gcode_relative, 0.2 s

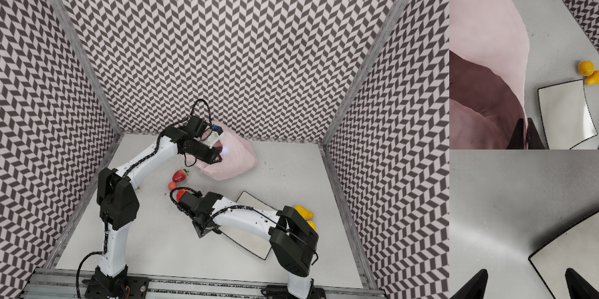R 215 -5 81, 29 -5 -96, 50 -84 20, 80. L 432 -14 198, 26 -62 -74, -62 -69 36, 3. Camera -116 -48 881, 66 2 -75, 5 -100 2

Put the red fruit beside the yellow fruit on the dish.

T1 G91 G1 X36.5 Y43.8 Z-3.9 A5.5 B-7.1 C-6.5 S80.8
T2 G91 G1 X0.9 Y-1.0 Z0.7 A0.0 B0.0 C-0.2 S0.0
